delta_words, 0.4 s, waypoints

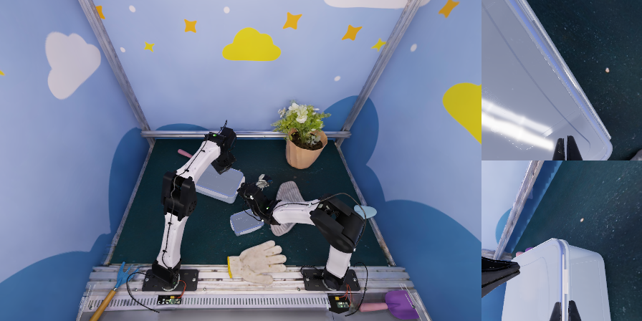R 25 775 490, -30 43 85, 55 81 -21, 1. L -58 758 567, 9 97 20, 79 -20 58, 0. Camera 876, 1 77 64, 100 -1 0

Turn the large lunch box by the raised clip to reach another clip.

R left 6 down 10 near 50 tipnear 4 cw 22 tipright 2 close 1 L left 16 up 14 near 16 tipnear 3 cw 1 tipleft 2
